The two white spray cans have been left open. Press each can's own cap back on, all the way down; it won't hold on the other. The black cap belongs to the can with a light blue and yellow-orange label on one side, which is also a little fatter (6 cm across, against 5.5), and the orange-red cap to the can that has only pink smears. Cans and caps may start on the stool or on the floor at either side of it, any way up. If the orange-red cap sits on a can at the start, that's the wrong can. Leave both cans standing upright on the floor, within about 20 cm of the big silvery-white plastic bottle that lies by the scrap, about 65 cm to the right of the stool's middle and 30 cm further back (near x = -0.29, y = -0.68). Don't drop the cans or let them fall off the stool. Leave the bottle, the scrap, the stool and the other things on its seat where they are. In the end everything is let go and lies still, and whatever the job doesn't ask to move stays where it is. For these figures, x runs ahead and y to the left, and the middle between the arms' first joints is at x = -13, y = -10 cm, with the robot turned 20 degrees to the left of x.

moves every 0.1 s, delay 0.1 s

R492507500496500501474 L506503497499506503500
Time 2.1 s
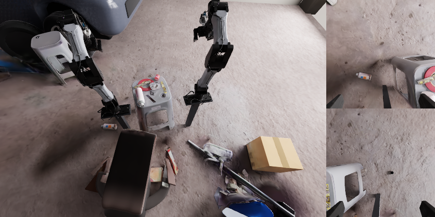C559 R562626466491589546599502516095 L387626435491588546598500518094

R483513500492501502474 L511506495498511505500
R473522499488501503485 L518509491497518509500
R469528497484503504500 L521509489497522511500
R468531494481505503500 L521509488497524513500
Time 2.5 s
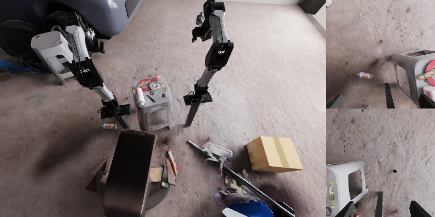C559 R554631467488591539598505519069 L392629433494590544600504505094

R468532493480506502500 L519510488497525514500
R469532492480507501500 L518511489497525514500
R470531492481508501500 L517512489497526514500
R470530491481508500500 L517512489498526514500
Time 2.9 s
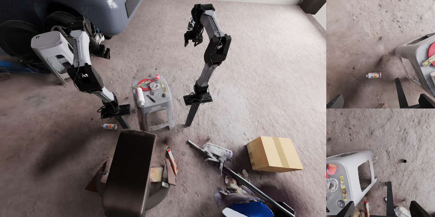C559 R544639467486596524598510516069 L399633430495590542597514482094

R469530490481508500500 L517512489498526514500
R469530489480508499500 L518512489498526514500
R469529489481508499500 L517512489498525514500
R468527489482508499500 L517513489497525513500
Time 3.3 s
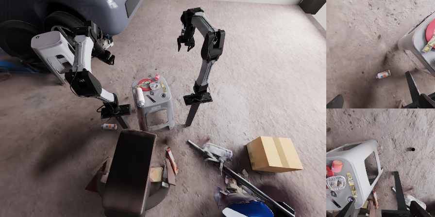C559 R532650466488599507599511509069 L406637426496591541585525453094

R467525490482508500500 L516513489497525513500
R466524490483508500500 L516513489498525513500
R466523491483508500500 L516513488498525513500
R466524489482508500500 L516513488498525513500
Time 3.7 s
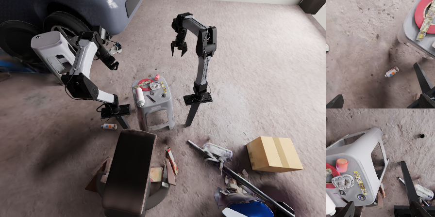C559 R522658465489599494599512503069 L412641423496592539569530434094

R466524490482508500500 L515513489498525513500
R466524489482509500500 L515514489498525513500
R466524488482509500500 L515514488498525513500
R465523488482508501500 L515513488498525512500
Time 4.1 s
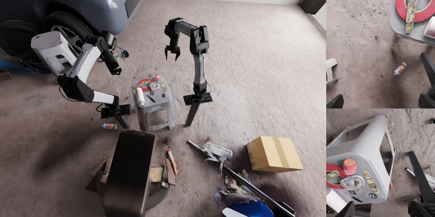C559 R511668465488597480599511496069 L419646419497593537545535418094

R465522489482508501500 L514513489499524512500
R464522489482509501500 L514513489498524512500
R464522488482509501500 L514514489498524512500
R465521487481509501500 L514514489498524512500
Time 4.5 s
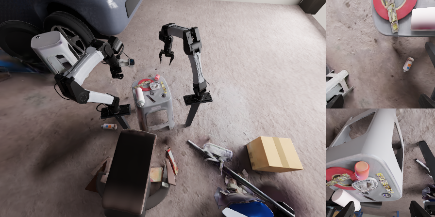C559 R500676464485593467599512488069 L425650415497593536518536408094

R465521488481509502500 L513515488498524512500
R469520487483508501500 L513515488498525512500
R474519484484507501500 L513515489498525512500
R482517482487505500500 L514516489498525513500
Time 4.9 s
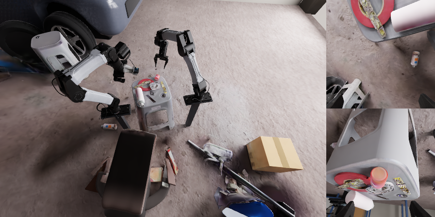C559 R489685463480588457597512479069 L431655411497594534489534406094

R488515483491504500500 L514517489498524513500
R494509486493503499500 L514518488498524513500
R499506488494502498500 L513517489498524512500
R500502490494502498500 L513515489498525512500
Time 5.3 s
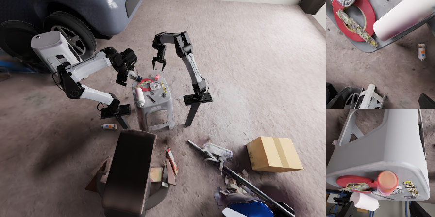C559 R485689461477585453596513476069 L437660407496594533461529412094

R501501490494501498500 L513514490498525512500
R502501489494501498500 L513513489498525513500
R503501489494501498500 L512513489498525513500
R503501490494501498500 L512512488499525513500
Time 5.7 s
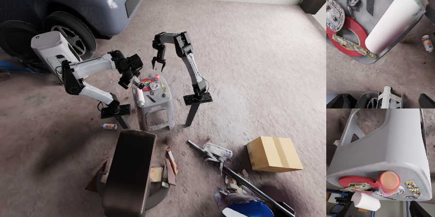C559 R484689461476585453596513475069 L444665403495595531435521427094

R503501491495500498500 L511512488499526513500
R503501493496500498500 L510512487499526513500
R502502495498500498500 L509512488498526513500
R502502497 L509513488498526513500
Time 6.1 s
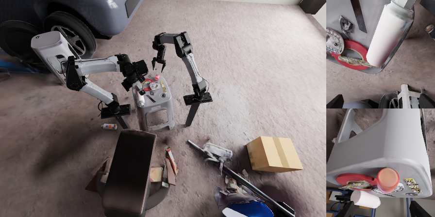C559 R485689459477583450596511474069 L449668399495595532418514444094

R501501499 L508514488499526513500
L503510491499519511500
L500512494500515509500
L498512497500511508500
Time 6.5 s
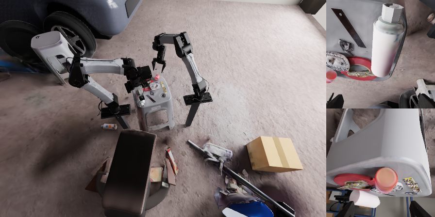C559 R485689458477583449596510474069 L454671396494595532407506465094

L498514496500511508500
L498512497500509507500
L496511499500507506500
L495510501500504505500
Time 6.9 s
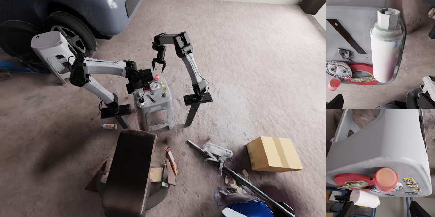C559 R485689458477583449596510474069 L455675395493595532404503473094

L493511501500503505500
L493511502500502504500
L493510501500502504500
L493506501500502504500
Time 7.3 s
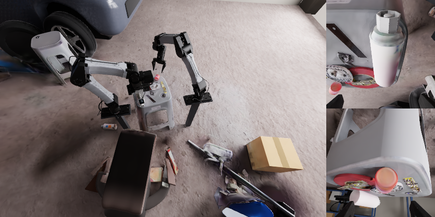C559 R485689458477583449596510474069 L455677395494595532403502475094

L493504501500501504500
L492503500500501504500
L491503500500501505500
L491502500500501505500
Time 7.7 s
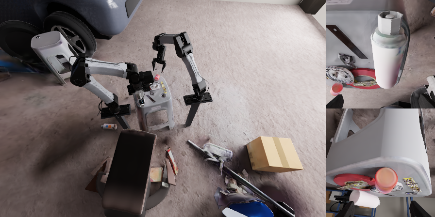C559 R485689458478583449596510474069 L456678395495595532403503476094

L491502500500501505500
L491502500500500505500
L492502500500500504500
L494501500
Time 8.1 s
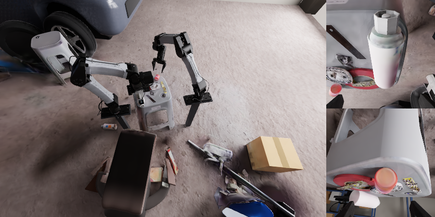C559 R485689458478583449596510474069 L454678395493594532403501476094

L497500500
hold
hold
hold
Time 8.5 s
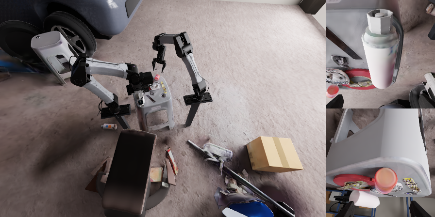C559 R485689458478583449596510474069 L453679395491594532403498476094

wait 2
R500505496495501502500 L500506502
R500511491490502503500 L499512504
R498518486486502504500 L499521506500498499500
R498525481484503505500 L501526507
R498524483488502504500 L504528508
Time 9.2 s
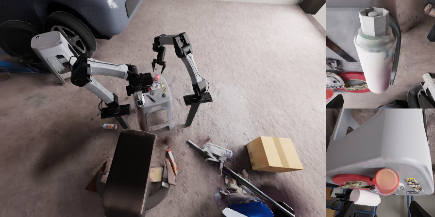C559 R485693455476578443596509472069 L451684396488594531404496474094

R497519487493502504500 L506529508501500497500
R495512493497501504500 L508526508501500496500
R495510495498501504500 L509523508501500496500
R496508496498501503500 L509518507501501495500
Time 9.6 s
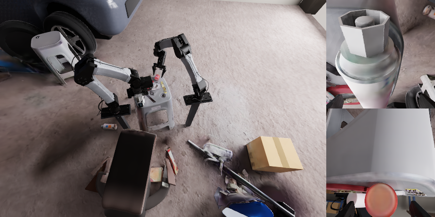C559 R485698452475576440595509471069 L449692398486594531404495473094

R497508494497501502500 L508515506501501495500
R498507494497501502500 L507512505501501496500
R498506493497500501500 L507511504501501497500
R499505494497500501500 L507508503501501497500
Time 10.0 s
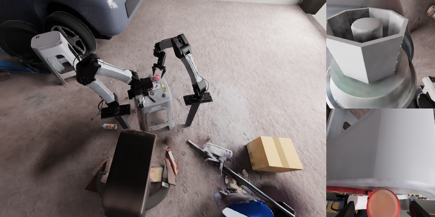C559 R484699452473576440595510470069 L450697399488594531404497473094

R499504494497500501500 L506506502
R499504494497501501460 L505503502501501498460
R500504494497501501460 L504502501500501498460
R500503495497501500460 L503502501500501499460
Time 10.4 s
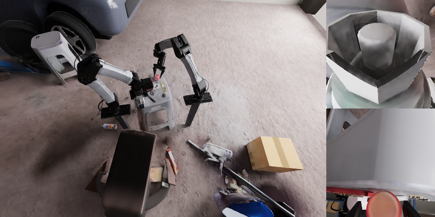C559 R484700452473575440595511470036 L451698400489594532404498473056

R499501497498500500465 L502502500500500499460
R500501498499500500465 L502502500500500499460
R500501498499500500465 L502502500500500499460
R500501498 L502502500500500499460
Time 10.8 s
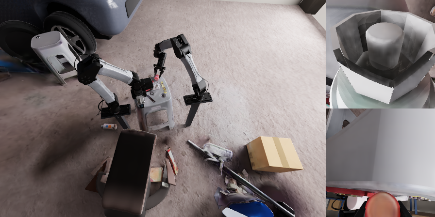C559 R484700451472574439595511470036 L451698400489594532404498473054

R501491499 L501492500
R501482499 L501482500
R501472499 L502472500
R500463500 L502463500
